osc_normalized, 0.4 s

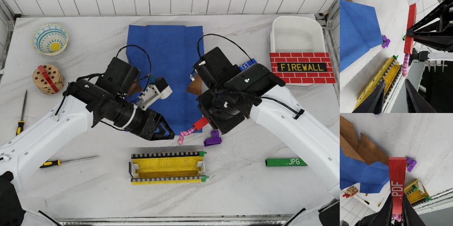R 283 -97 166, 19 14 -97, -78 -58 -23, 19. L 240 16 161, -17 -75 -64, -46 -51 73, 41. Camera -7 6 846, 40 0 -91, -1 -100 0

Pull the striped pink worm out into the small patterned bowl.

[0.000, 0.000, 0.000, 0.000, 0.000, 0.000, 1.00, 0.060, -0.026, 0.084, -0.068, -0.070, 0.012, 0.10]
